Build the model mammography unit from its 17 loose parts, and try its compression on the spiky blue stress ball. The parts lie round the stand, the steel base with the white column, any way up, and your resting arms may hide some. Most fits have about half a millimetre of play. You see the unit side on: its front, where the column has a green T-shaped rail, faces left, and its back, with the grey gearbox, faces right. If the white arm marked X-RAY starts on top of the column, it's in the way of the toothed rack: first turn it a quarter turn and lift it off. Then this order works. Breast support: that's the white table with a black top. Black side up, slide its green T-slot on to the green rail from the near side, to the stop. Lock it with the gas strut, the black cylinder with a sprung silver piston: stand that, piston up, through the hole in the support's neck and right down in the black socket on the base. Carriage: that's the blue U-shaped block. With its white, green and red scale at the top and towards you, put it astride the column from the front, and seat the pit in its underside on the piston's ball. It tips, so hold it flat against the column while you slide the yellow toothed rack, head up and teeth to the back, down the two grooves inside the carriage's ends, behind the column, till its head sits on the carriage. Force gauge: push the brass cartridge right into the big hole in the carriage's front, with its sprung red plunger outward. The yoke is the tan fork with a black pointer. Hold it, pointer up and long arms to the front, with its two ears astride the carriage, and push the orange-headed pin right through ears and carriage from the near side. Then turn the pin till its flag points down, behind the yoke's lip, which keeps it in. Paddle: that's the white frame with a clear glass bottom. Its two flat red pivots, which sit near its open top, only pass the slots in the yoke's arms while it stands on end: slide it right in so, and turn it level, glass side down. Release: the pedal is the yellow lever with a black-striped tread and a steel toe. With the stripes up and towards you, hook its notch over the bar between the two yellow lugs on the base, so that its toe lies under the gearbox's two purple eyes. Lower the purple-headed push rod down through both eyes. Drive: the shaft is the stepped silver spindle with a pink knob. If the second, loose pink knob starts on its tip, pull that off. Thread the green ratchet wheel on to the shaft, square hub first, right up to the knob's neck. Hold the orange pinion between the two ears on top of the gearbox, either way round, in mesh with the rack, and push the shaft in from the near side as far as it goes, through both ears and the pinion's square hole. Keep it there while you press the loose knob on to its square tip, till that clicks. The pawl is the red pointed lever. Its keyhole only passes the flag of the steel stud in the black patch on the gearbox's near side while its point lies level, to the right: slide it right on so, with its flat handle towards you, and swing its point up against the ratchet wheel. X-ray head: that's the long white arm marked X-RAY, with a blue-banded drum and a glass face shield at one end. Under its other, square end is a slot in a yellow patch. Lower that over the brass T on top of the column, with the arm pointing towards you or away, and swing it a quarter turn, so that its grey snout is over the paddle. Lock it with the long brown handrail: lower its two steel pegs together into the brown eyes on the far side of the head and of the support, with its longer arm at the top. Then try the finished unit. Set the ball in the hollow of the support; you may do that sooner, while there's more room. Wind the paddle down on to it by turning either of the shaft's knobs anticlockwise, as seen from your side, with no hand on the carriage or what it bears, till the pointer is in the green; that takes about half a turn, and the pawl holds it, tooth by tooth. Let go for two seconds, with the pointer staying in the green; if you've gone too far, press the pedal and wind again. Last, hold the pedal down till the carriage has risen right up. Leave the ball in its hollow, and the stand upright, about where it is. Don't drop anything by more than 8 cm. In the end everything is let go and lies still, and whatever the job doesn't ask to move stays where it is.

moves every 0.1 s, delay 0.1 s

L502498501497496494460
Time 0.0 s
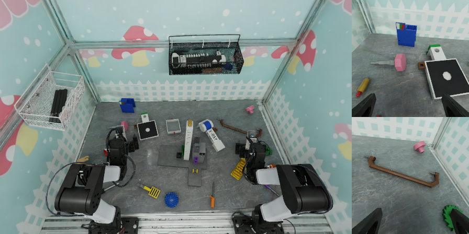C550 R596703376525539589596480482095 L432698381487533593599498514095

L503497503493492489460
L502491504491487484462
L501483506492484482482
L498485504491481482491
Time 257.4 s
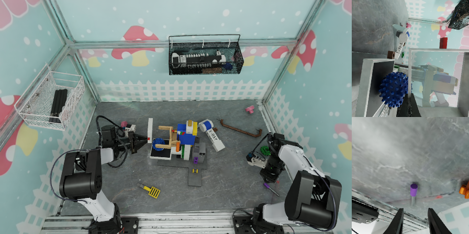C550 R608709327514598486570500571035 L467687369593514534510402514003

L509487485512509495498
L511491486510508496498
L511495487507507497498
L511499488505506498498
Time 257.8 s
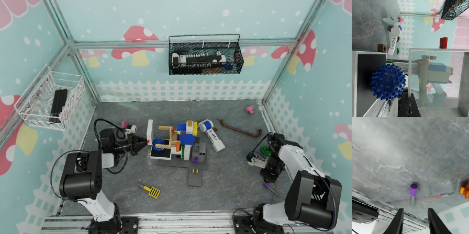C550 R608709327514598486570500571035 L468684365595507531505400506003

L510501489504506498498
L509503490503505499498
L509504490502505499498
L508505492502504499498
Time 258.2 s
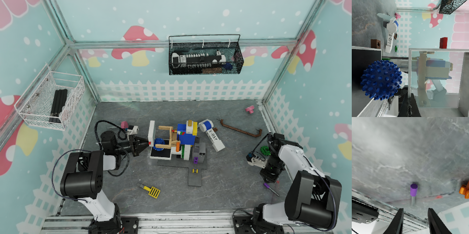C550 R608709327514598486570500571035 L471683363596504529504400503003

L506505493502504499498
L504505495502503499498
L503505496502503500498
L503505496501503500498
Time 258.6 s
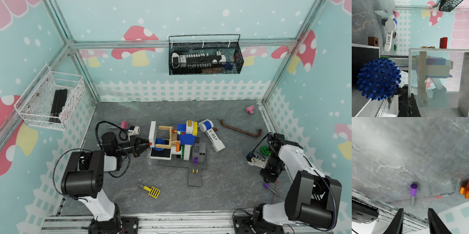C550 R608709327514598486570500571035 L472683362596503528503400502003

L503505496501503500498
L503505497
L502504497
L501501498
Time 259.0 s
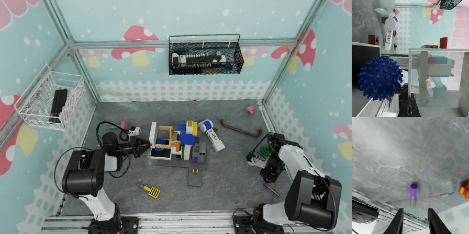C550 R608709327514598486570500571035 L472684361597503526503400502003

hold
hold
hold
hold
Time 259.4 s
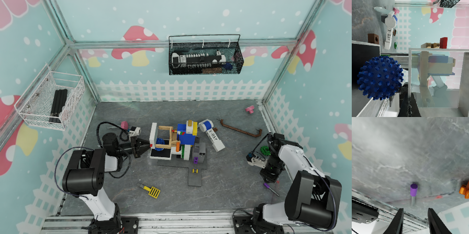C550 R608709327514598486570500571035 L472684361597503525503400501003

L502501500
L505501500501500501498
L507502500
L507503500
L504503502
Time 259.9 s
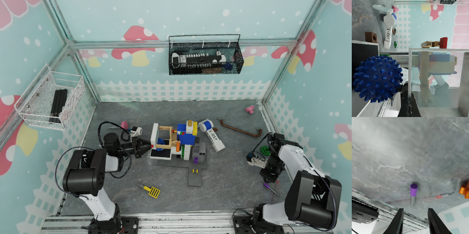C550 R608709327514598486570500571035 L474684360597503524503400499003

L501503502
L500502502
L500502502
L499502502
L500501503
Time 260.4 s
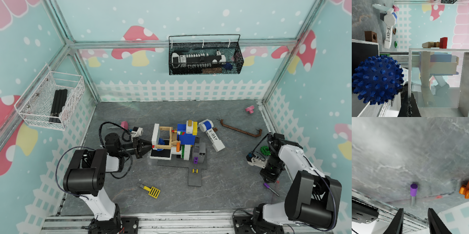C550 R608709327514598486570500571035 L475684360597503524504400500003

L500501502
L500501502
L499501502
L499501502
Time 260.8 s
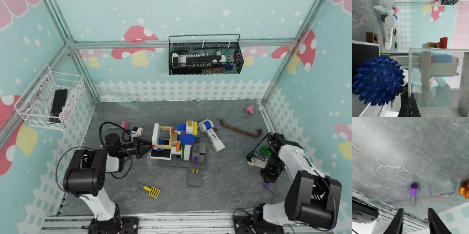C550 R608709327514598486570500571035 L475684361597504525504400500003

L499501502
hold
hold
hold
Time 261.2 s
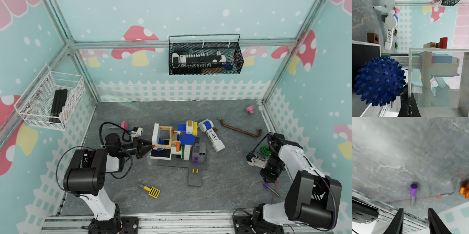C550 R608709327514598486570500571035 L475685361597504525504400500003

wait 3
L502499500
L504499500
L505499500
L506498499
L506498499
L507498499
L508498499
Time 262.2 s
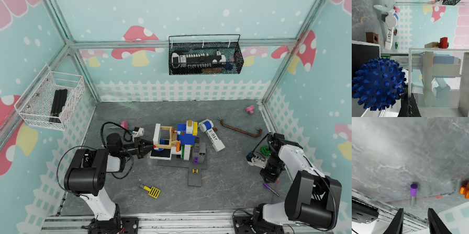C550 R608709327514598486570500571035 L476685361597504525504400500003

L509498499
L506498499
L503498499
hold
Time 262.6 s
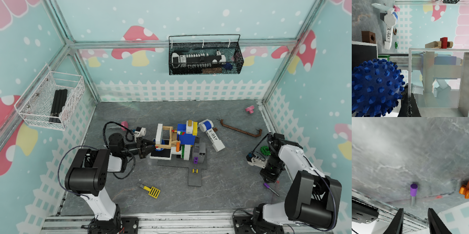C550 R608709327514598486570500571035 L479685361597504525504400500003

hold
hold
hold
hold
hold
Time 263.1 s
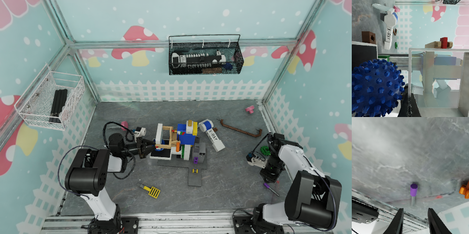C550 R608709327514598486570500571035 L479685361597504525504400501003

hold
hold
hold
hold
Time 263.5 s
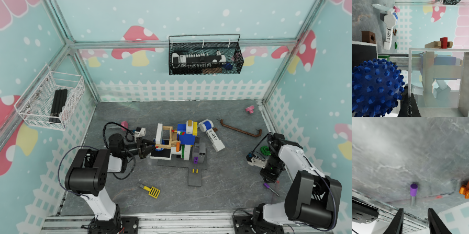C550 R608709327514598486571500571035 L479685361597504525504400501003

L502499500
L504500500
L506500500
L506500500500501499498
L504500501
L502501501
